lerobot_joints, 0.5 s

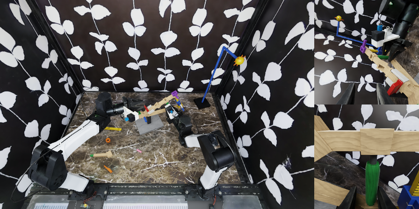R joints 20 99 37 63 -5 -23, 439 -128 186, 91 42 0, 39 -84 38, 33. L joints -22 85 63 13 47 78, 361 33 310, 36 -93 -11, -33 -2 -94, 33. Camera -118 -48 892, 64 -1 -77, 0 -100 1
{"right_j1.pos": 20.0, "right_j2.pos": 99.4, "right_j3.pos": 37.1, "right_j4.pos": 62.8, "right_j5.pos": -4.9, "right_j6.pos": -23.0, "right_grip.pos": 35, "left_j1.pos": -21.6, "left_j2.pos": 85.2, "left_j3.pos": 62.8, "left_j4.pos": 13.5, "left_j5.pos": 47.3, "left_j6.pos": 78.2, "left_grip.pos": 36}

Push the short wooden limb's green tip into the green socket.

{"right_j1.pos": 20.3, "right_j2.pos": 98.7, "right_j3.pos": 37.7, "right_j4.pos": 63.1, "right_j5.pos": -4.1, "right_j6.pos": -23.0, "right_grip.pos": 35, "left_j1.pos": -21.6, "left_j2.pos": 85.2, "left_j3.pos": 62.8, "left_j4.pos": 13.5, "left_j5.pos": 47.3, "left_j6.pos": 78.2, "left_grip.pos": 36}
